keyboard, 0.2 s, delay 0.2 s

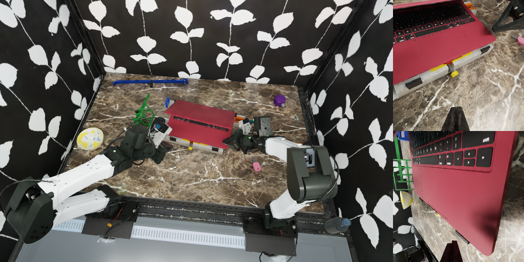R 139 825 475, -75 58 33, 55 82 -17, 0. L -94 774 418, 68 58 46, 66 -19 -73, 0. Camera 909, 1 84 54, 100 -2 0

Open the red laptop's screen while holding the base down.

L> d22 f6 w9 i2 j1
